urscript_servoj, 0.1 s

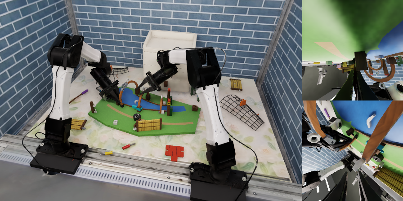R joints 32 128 105 -59 -58 40, 312 55 136, -39 76 -52, -28 -63 -72, 24. L joints -5 121 80 -67 44 -57, 311 165 60, -27 -68 -68, 88 -46 11, 8. Camera -467 -153 704, 77 15 -62, 20 -98 0
servoj([0.5663, 2.2425, 1.8376, -1.0351, -1.0109, 0.7054]) # right
rq_move(188) # right
servoj([-0.0847, 2.1140, 1.3952, -1.1607, 0.7743, -0.9928]) # left
rq_move(232) # left

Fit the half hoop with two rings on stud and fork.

servoj([-0.0724, 2.1225, 1.4221, -1.1743, 0.7679, -0.9747]) # left
rq_move(255) # left
